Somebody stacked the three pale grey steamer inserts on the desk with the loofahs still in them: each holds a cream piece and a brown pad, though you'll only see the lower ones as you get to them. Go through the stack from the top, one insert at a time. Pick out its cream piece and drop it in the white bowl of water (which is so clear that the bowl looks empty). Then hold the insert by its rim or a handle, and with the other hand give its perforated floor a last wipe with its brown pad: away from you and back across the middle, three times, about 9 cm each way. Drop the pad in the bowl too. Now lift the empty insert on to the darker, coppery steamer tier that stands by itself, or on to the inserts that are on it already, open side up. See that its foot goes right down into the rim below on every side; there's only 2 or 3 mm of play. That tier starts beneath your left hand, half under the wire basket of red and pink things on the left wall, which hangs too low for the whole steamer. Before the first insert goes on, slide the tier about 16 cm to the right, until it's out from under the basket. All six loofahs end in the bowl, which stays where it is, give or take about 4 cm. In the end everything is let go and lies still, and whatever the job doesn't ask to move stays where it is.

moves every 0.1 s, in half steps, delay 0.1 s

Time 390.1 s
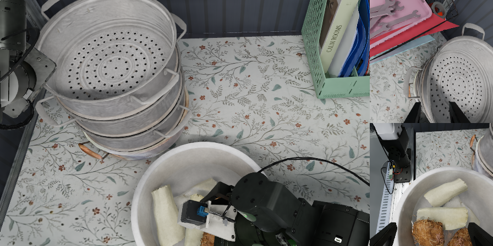C560 R491652279425565511515501599092 L423606334470573562564467569037

L503498480
L499500490
L500498496
L502496498
L502496498
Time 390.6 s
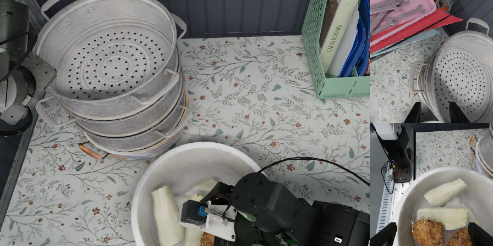C560 R491652279425565511515501599092 L423606332470574560564469571037

L502496498
L500496498
hold
hold
hold
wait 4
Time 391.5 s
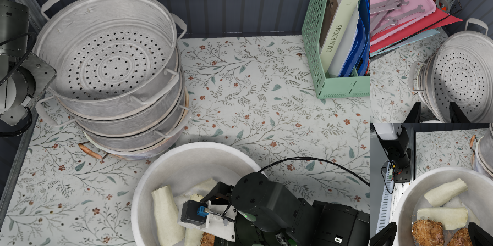C560 R491652279425565511515501599092 L423606332470574560564468570037

hold
hold
hold
hold
hold
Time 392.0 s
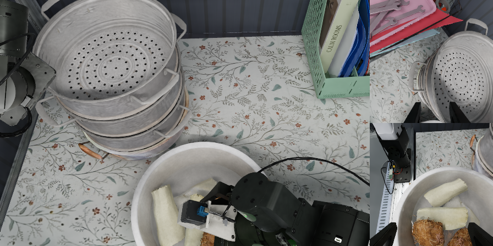C560 R491652279425565511515501599092 L423606332470574560564468570037

hold
hold
hold
hold
hold
